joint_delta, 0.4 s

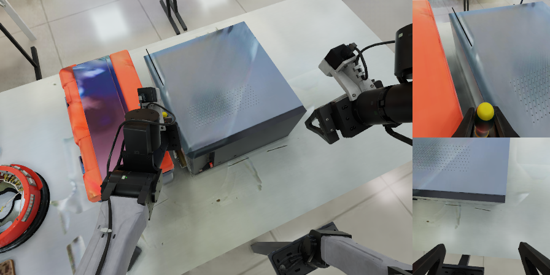R joints -27 75 94 -85 -14 -29, 254 -310 291, 45 5 -89, 9 -100 -1, 89. L joints -29 95 69 -8 0 -11, 430 -3 190, 72 -39 -57, -38 -91 14, 23. Camera 135 15 713, 37 -16 -91, -40 -92 0

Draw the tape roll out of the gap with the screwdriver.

R500500500500500500501 L490491494526495498477
